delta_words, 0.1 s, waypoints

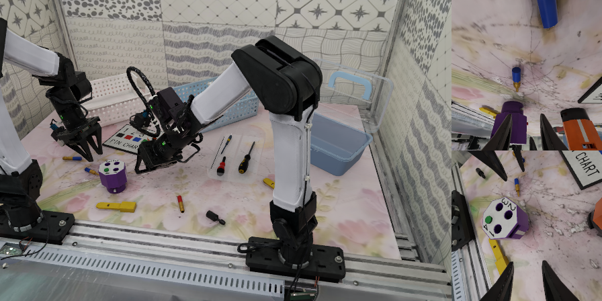R -207 563 700, -65 74 16, 58 35 73, 36. L -363 575 777, 33 93 -17, 43 2 90, 35. Camera 638, 0 59 81, 100 0 0

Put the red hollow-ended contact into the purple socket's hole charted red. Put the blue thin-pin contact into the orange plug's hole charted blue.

R right 17 down 25 near 14 tipnear 8 cw 4 tipright 12 close 1 L left 17 down 14 near 3 tipaway 1 cw 2 tipleft 3 open 1
